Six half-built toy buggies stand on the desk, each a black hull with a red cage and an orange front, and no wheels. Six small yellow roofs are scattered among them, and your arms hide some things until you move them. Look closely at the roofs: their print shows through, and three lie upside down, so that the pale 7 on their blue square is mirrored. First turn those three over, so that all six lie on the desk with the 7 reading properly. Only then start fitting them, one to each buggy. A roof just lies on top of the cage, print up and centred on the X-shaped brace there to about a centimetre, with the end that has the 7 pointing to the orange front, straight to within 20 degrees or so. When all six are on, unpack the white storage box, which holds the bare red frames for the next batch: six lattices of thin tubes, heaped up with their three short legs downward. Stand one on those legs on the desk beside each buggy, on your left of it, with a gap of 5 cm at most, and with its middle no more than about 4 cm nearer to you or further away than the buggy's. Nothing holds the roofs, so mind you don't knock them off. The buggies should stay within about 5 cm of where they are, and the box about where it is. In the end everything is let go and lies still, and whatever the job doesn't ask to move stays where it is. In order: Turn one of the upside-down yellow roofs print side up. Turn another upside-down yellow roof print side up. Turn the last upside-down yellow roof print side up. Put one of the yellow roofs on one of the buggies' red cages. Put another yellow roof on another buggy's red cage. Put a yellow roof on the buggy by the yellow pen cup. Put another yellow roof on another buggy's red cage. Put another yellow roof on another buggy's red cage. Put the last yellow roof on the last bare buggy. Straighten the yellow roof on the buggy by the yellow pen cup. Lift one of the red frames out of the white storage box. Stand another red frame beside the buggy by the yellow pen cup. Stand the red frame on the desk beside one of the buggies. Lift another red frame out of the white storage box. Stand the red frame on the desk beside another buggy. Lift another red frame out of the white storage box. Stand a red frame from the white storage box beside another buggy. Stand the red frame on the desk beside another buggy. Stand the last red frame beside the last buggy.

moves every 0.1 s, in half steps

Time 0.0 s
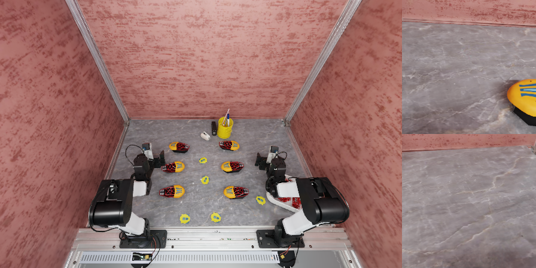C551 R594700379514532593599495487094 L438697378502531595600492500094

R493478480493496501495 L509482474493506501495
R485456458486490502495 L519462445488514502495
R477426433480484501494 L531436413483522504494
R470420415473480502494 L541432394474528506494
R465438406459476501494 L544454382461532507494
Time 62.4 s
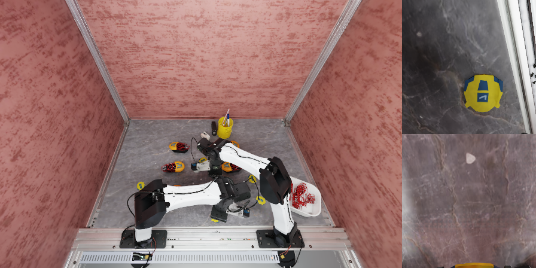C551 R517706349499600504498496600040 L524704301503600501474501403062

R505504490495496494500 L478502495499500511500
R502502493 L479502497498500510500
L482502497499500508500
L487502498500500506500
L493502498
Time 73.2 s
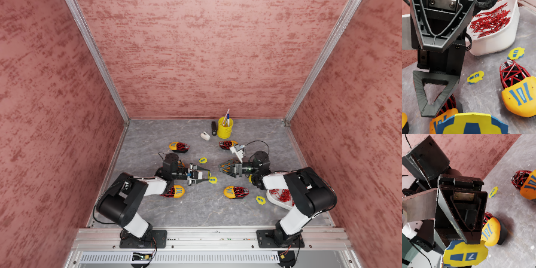C551 R524681346400506501506577564080 L512687338599515504497548412040

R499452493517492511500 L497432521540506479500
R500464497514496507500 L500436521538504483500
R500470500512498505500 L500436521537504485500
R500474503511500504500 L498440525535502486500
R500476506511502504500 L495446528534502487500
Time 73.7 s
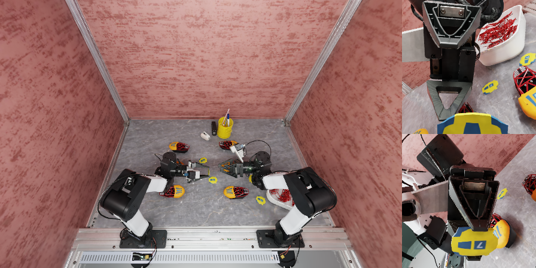C551 R523678345400504498502575566080 L512683340600508503497558418040

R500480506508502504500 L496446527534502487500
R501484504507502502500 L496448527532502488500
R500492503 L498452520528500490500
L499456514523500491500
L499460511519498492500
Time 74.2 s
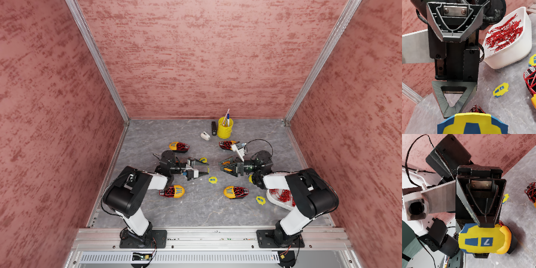C551 R523675345400502499501572570080 L511681342600504501498565424040

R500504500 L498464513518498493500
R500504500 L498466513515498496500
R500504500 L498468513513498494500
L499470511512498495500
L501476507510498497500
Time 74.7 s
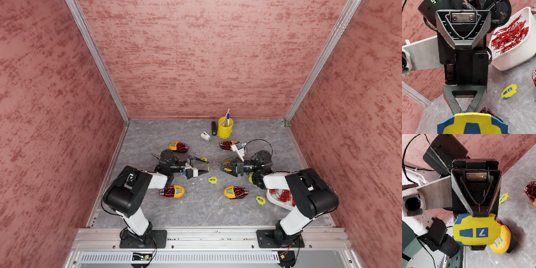C551 R523675345400502499501572569080 L511678343600502501500569427040

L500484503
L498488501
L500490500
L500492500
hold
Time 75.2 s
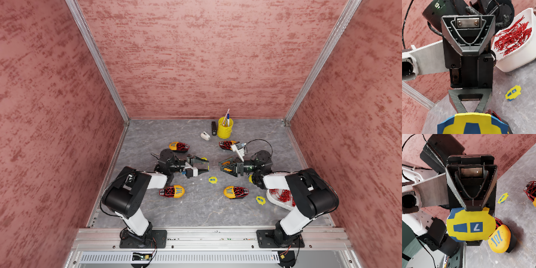C551 R523676345400503499501572569080 L511676343600501502500570429040

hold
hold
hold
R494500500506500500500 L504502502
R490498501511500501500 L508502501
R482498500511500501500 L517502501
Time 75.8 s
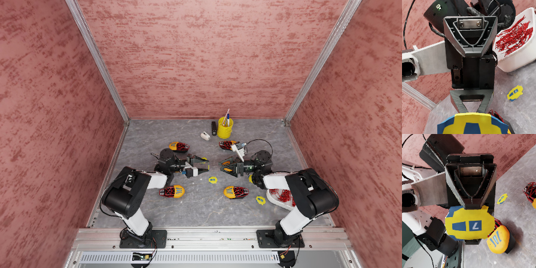C551 R523675346400502499501570571080 L511676344600501502501571430040

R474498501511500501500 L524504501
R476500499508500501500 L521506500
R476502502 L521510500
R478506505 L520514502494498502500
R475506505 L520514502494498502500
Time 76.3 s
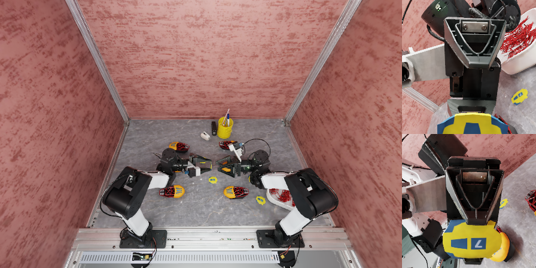C551 R520674345400502499500566575080 L514675344600500502501572431040

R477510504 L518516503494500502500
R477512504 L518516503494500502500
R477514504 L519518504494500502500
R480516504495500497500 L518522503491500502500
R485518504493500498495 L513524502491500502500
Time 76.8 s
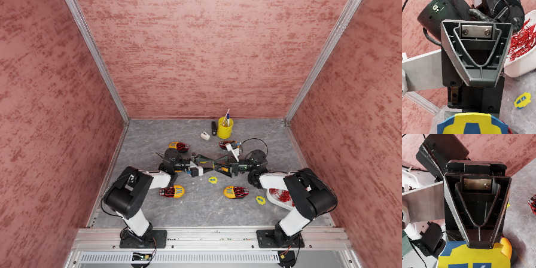C551 R517673345400501499500565576079 L517674344600500502501572431040

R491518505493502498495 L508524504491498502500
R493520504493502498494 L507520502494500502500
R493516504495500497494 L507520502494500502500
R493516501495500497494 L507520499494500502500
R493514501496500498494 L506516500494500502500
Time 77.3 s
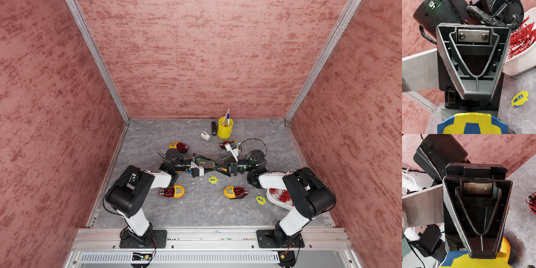C551 R516674345400502499501567575068 L518676344600501502501571430040

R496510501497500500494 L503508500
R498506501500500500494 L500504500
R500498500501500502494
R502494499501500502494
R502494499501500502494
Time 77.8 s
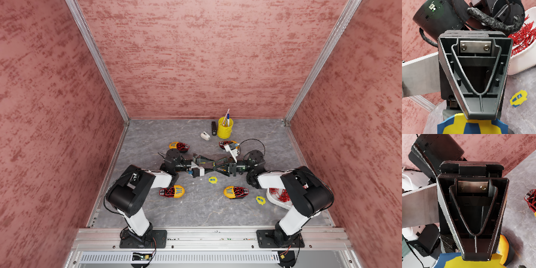C551 R516676346400503499501568574057 L518676344600501502501571429040

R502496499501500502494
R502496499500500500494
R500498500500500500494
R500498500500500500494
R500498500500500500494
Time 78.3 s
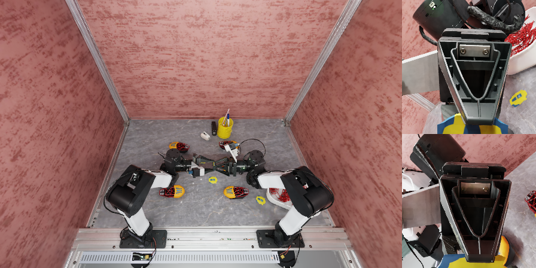C551 R516675346400502499501567574047 L518676344600501503501570429040

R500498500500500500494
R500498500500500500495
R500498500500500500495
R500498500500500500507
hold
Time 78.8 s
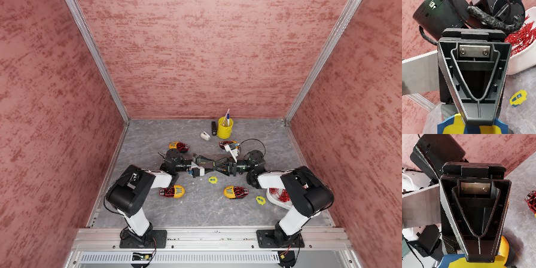C551 R516675346400502499501567574047 L518676344600501503501570429040

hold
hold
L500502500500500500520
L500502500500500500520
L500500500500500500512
